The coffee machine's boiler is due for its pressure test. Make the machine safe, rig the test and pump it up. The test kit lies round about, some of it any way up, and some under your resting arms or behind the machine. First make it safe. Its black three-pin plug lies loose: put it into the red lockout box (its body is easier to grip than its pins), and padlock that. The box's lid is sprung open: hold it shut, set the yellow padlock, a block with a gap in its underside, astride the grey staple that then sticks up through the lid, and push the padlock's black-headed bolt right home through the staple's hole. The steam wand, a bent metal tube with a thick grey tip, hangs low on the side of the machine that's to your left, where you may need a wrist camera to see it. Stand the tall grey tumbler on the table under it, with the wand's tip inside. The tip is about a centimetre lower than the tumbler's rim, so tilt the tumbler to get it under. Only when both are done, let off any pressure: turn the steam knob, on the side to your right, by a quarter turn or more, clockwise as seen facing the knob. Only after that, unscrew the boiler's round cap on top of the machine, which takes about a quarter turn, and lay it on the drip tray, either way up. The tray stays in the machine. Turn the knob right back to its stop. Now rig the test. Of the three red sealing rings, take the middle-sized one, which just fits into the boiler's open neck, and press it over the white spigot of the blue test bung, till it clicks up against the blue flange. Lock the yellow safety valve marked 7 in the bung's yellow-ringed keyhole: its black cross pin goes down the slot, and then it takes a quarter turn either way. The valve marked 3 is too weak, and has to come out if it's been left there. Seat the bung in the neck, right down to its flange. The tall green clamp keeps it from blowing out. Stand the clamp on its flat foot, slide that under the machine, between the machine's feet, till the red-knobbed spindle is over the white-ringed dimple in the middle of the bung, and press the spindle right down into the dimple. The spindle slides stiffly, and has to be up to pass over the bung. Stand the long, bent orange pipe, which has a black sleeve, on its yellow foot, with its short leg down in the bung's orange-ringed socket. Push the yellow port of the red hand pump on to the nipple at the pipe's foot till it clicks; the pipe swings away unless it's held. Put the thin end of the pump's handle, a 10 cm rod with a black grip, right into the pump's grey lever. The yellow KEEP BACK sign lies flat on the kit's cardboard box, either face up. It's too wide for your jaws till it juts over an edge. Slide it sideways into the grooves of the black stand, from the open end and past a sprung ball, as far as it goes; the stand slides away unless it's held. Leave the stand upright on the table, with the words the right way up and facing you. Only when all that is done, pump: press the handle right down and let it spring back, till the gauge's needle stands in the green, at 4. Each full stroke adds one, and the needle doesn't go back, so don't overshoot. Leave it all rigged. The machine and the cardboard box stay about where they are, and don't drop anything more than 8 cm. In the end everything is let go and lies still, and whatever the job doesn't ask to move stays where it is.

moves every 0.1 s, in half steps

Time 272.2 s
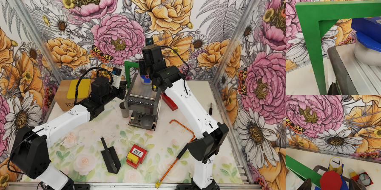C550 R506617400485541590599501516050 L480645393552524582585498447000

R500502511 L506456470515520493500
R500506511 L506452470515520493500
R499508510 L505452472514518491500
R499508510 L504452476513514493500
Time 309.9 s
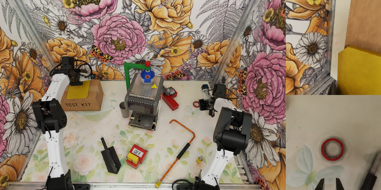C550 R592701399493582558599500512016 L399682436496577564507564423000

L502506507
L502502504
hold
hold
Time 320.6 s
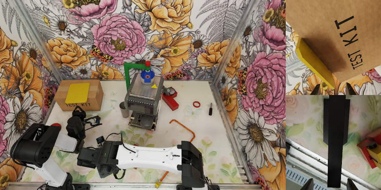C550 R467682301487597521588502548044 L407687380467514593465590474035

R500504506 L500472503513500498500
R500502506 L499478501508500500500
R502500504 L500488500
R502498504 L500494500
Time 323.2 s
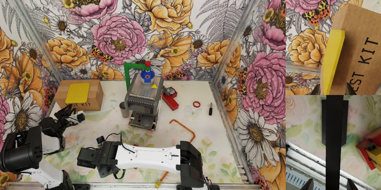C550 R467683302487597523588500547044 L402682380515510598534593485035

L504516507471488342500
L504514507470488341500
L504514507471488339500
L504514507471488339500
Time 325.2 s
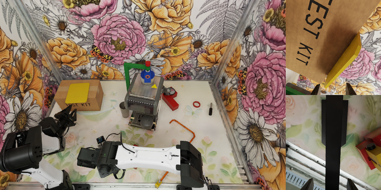C550 R467683302488597523588500547044 L401684380513513598456412518035

L503502508
L503502508
L503504506
L503510503
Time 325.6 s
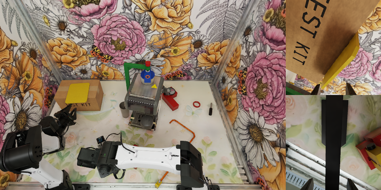C550 R467683302488597523588500547044 L401683381513513598455413517035

L503510500
L500506500
hold
hold
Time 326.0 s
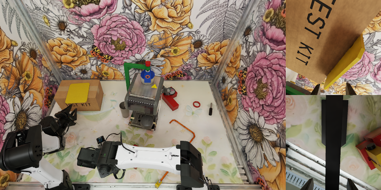C550 R467683302488597523588500547044 L401684381514514598454413519035

hold
hold
L500494500507500515505
L500490503512502528505
L500486503518502539500
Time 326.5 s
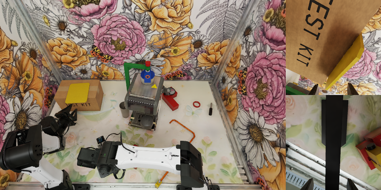C550 R467683302488597523588500547044 L401685381514514598460410518039

L499482504522502543500
L499476504525502546500
L500474503526502548500
L500470500528504549500
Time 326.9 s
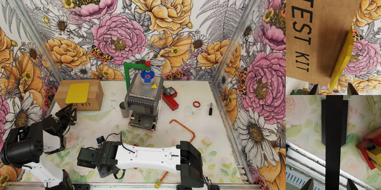C550 R467683302488597523588500547044 L401684382514509599479403511039

L500468500526504550500
L500474500522504538500
L501478499517502525500
L500484500512500514500
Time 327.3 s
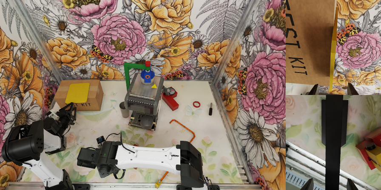C550 R467683302488597523588500547044 L402682382516504599495400505039

L499486499509500508500
L499486499507500507500
L499486499506500506500
L499490499506498503500
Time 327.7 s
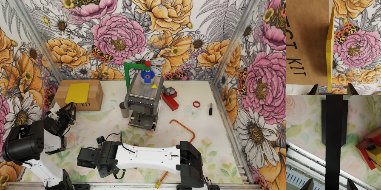C550 R467683302488597523588500547044 L402681382516502599497400503039

L496492499
L497494497
hold
L499504499
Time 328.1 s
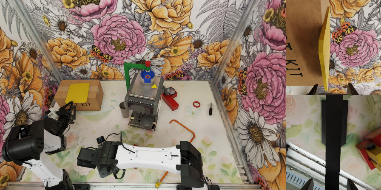C550 R467683302488597523588500547044 L402680383516500599498400500039

L499504499
L499506499
L499506499
L499506499
L499506499
L499506499
L499504499
R499516507500498500500 L500516514497500500511
R497528514 L501522525500500500511
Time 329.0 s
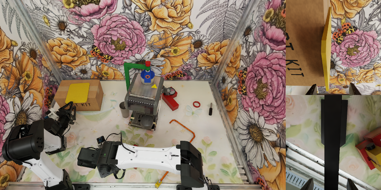C550 R468684302488597523588500547044 L401682383516501599498400502046

R496530516501498499500 L502522530500500500506
R488528513 L502500535
R482526507 L506480534510502504500
R483532506 L509474534510502504500
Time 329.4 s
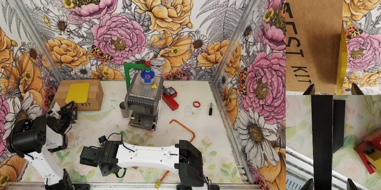C550 R468687304489597523589499546044 L401685387515502599497400503049

R485532507 L508484530506502503500
R486532509 L510488527
R485534507 L508494527
R486530506 L509498522
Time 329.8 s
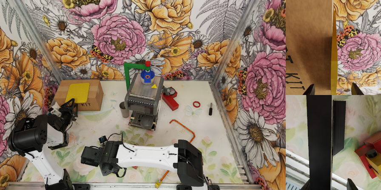C550 R468688305488597523589500546044 L401683389515500599498400500049

R487530505 L508500521
R487532505 L509500520
R489532503 L509500517
R489528503 L507502513
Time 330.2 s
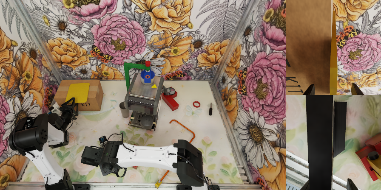C550 R467689305487596523589501546044 L401683391515500599498400500049

R490526502 L506502511
R490526502 L507500510
R492526503 L507500510
R493524502 L506500508
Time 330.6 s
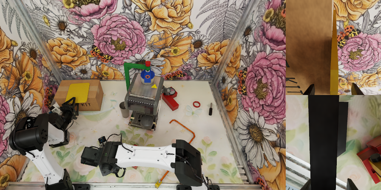C550 R466691305487596523588500547044 L402683392515500599498400500049

R496516502 L503502506
R499508499
hold
hold
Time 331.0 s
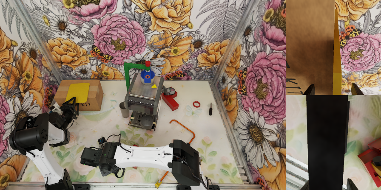C550 R466693306488597523588499548044 L402683393515501599498400501049

R500498500500500500460 L501498499501500501460
R500498500500500500460 L501498499501500501460
R500498500500500500477 L500498500501500501469
R500498500500500500487 L500498500501500501490
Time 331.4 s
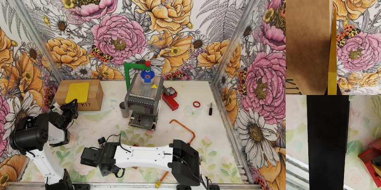C550 R466693306488597523588500548014 L402683393515500599499400500006

R500498500500500500487 L500504500499500499495
R500498500500500500487 L500502500499500499495
L500502500499500499495
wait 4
R502468504499498501490 L500488497
R502440507500494503490 L500474494
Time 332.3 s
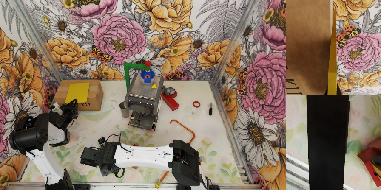C550 R466692306489597522588499548014 L402683393515501599499400501005

R500426508500492503490 L500468492
R499414521502482510490 L495456468
R503410528503474514490 L489444442
R509416528503472514490 L490442435507500501495
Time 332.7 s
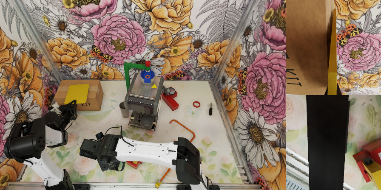C550 R466684309487597520584500554014 L402680388515505599497400505005

R508398532506466520490 L489436434513504507495
R502384532506460525490 L496438438517510511495
R498398526505464524490 L502452449516512512495
R509398525506462523490 L510450452520518519495
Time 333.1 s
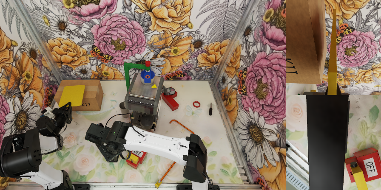C550 R468674315478596518575505566014 L400675380516502599499400502005

R519402521506456523490 L517446450525524526495
R539402520508452521490 L528438433529530531495
R553398520509450522490 L537426421533534532495
R564410511510454521490 L549422414535540533495
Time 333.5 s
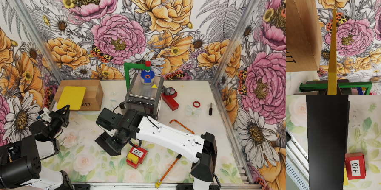C550 R474664320469594515561508579014 L402670372528497596506400496005

R569430503510456515490 L555422411533542532495
R566452494509460511490 L553432415530538529495
R569464492509462508490 L551446424526536528495
R573470490509464508490 L550460434522532526495
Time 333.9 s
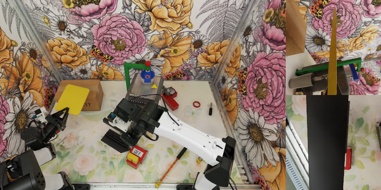C550 R487659322466593512547506588014 L408661361544490589514402483005

R578468491509466508490 L545468441520530525495
R579464490510466510490 L544476451522524526495
R579466490510464510490 L542486462520520528495
R578472489510464510490 L540490469522516529495
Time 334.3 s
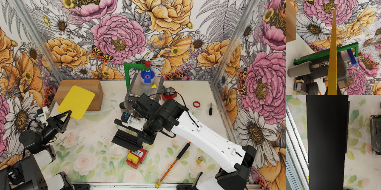C550 R501656323465593511536502593014 L414659356555490583519405476005

R579478490509464508490 L542494474522516532495
R579484493507464507490 L548502476523518533495
R569488492507466507490 L543506478520516531495
R565498496506466506490 L543510478520516531495
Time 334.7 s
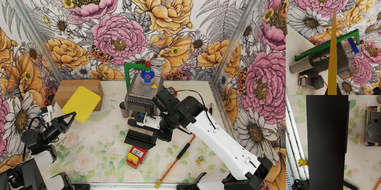C550 R516655325465593510525499597014 L420660354564492577528410467005

R565508499504466504490 L545508476522516532495
R555508500503468506490 L542506477522516529495
R550518506503470506490 L541508475522516529495
R545524510503472506490 L541512475523518528495
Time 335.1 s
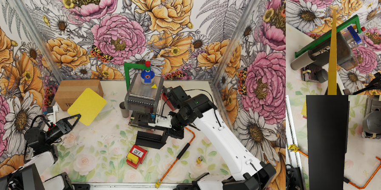C550 R527660328468594506516499599014 L426661352570494571535416458005

R540528511503476506490 L538510475522516526495
R534534519503478503490 L536510474523516525495
R529542525503480503490 L535508472525516524495
R529550536501482501490 L536508471526518525495
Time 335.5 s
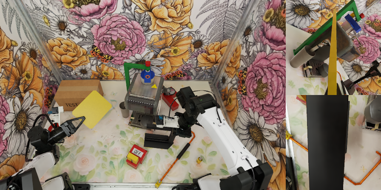C550 R536667332471596503510500600014 L431663350576496565540424449005

R516538532503486503490 L529506475520514519495
R516540535504486501490 L528504474522514518495
R521544536504488501490 L529504473523516519495
R532558542503490497490 L533506468526518519495
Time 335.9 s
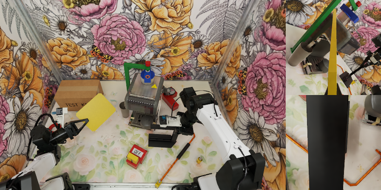C550 R541674337473596500505501600014 L435664348581498559542431441005

R523546533503492500490 L526504473522516515495
R518544531504492498490 L532504467527518518495
R516546529506492500490 L539506462530522521495
R512556520504494501490 L547508451536528523495
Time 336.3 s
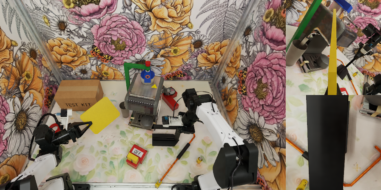C550 R546683342476597500503501600014 L440665344586499552541440431005

R505562513 L547510448539530523495
R496538507503496503490 L544512445539530520495
R492514509504498504490 L543514444539530520495
R492500509506498506490 L541514445539530518495
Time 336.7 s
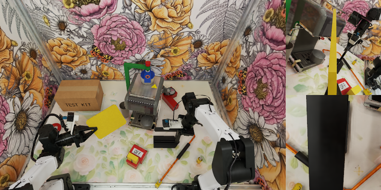C550 R547690343477597500502501600014 L447666338592501539535456418005

R492498503504498504490 L539512448538530515495
R493506499 L540520467536530515495
R493516496 L545526482533530515495
R493518496 L554536505533530518495
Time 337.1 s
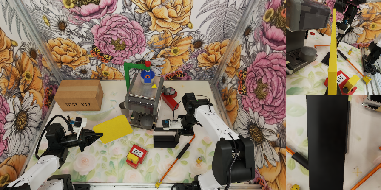C550 R547691343477597501501500600014 L455671333597504524524468408005

R491516497 L557534524536528520495
R492510500 L552530533537522519495
R493506499 L552528539540520519495
R494506497 L552534541537520519495
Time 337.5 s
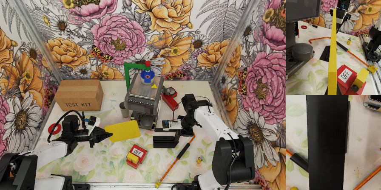C550 R547692344476597501501499600014 L464679338599513511514479403005

R494506494 L552536541534520519495
R494506494 L532520528529514511495
R494506494 L513504512521508504495
R497504494 L517512511520510505495
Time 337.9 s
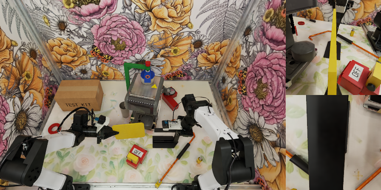C550 R546693344475597501501499600014 L469684343598520506509488401005

R500502497 L529522516519514507495
L532524519516514507495
L522524515516510504495
L513520510516508501495
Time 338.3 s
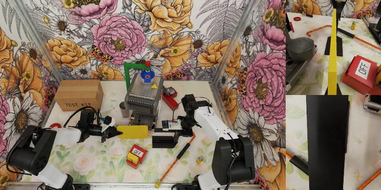C550 R546693344474597501501499600014 L474691345597525502504492400005

L511516508514508500495
L509510508514506497495
L507502507514506494495
L506498506514506494495
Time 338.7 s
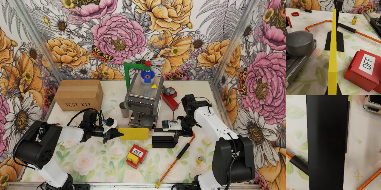C550 R546693344474597501501499600014 L474695346596527501503493400005

L503500503511506494495
L503500500511504494495
L503500500510504493495
L503496500510504493495
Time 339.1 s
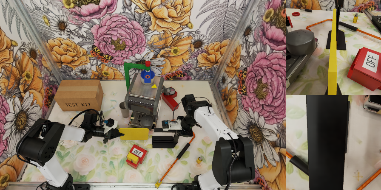C550 R546693344474597501501499600014 L475697346596527502503495400005

L501496496506504494495
L501494493506504494495
L500492492504504496495
L500492492503504494495
